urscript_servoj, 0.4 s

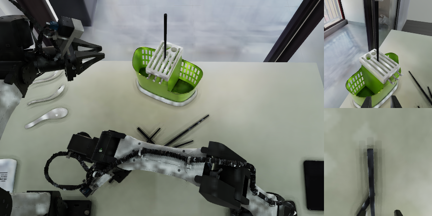R joints 75 129 110 -65 3 -64, 132 134 68, 8 9 -99, 66 74 12, 28. L joints 0 84 73 -25 64 32, 366 160 317, 36 -89 -26, -93 -38 0, 20. Camera -21 2 840, 41 -1 -91, 0 -100 1
servoj([1.3037, 2.2582, 1.9271, -1.1375, 0.0492, -1.1118]) # right
rq_move(180) # right
servoj([0.0026, 1.4635, 1.2812, -0.4328, 1.1093, 0.5649]) # left
rq_move(200) # left

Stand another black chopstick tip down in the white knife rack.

servoj([1.3105, 2.2831, 1.9595, -1.1713, 0.0582, -1.0870]) # right
rq_move(179) # right
rq_move(198) # left
